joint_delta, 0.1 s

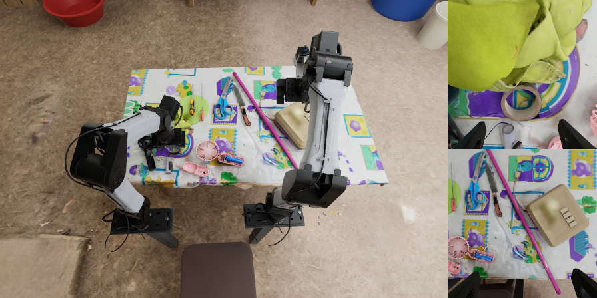R joints -13 78 98 -83 -6 -10, 284 -278 311, 46 0 -89, -3 -100 -1, 93. L joints -19 92 53 -42 -2 -19, 282 138 45, 16 -1 -99, -1 -100 1, 76. Camera -190 -35 885, 47 -3 -88, -5 -100 1

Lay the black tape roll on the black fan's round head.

R499484505492494492501 L500501500500500500499
